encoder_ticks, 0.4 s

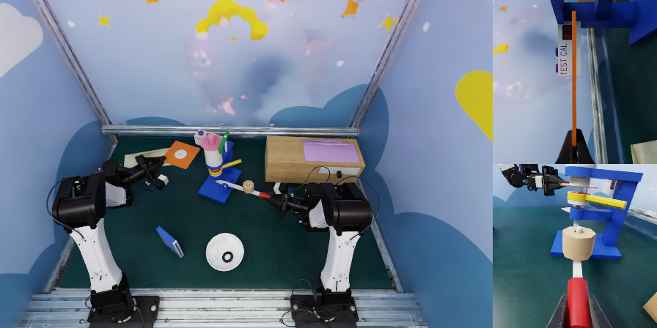R joints 2 118 35 63 -65 -24, 368 -147 74, 39 91 -15, 92 -39 7, 20. L joints 12 123 56 67 60 89, 492 259 150, 67 -74 1, 1 0 -100, 3. Camera -131 -47 880, 63 -2 -77, -1 -100 2
2074,3396,2445,2764,1314,1780,20,2184,3447,2685,2814,2728,3065,3

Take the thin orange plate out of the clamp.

2081,3428,2434,2714,1355,1749,9,2184,3447,2685,2814,2728,3065,0
